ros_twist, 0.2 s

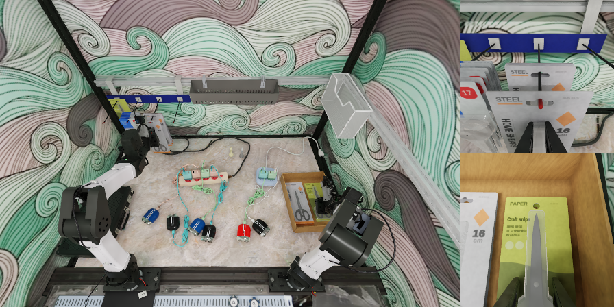R 308 -481 26, 63 1 -77, 4 -100 1, 34. L 550 300 262, 99 1 -17, 1 -100 0, 12. Camera -108 -69 883, 64 1 -77, 0 -100 -1

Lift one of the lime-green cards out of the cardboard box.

right_twist: {linear: {x: 0.001, y: -0.001, z: 0.000}, angular: {x: 0.00, y: 0.00, z: 0.00}}
right_gripper: {position: 0.023}
left_twist: {linear: {x: 0.057, y: 0.000, z: -0.011}, angular: {x: 0.00, y: 0.00, z: 0.00}}
left_gripper: {position: 0.006}
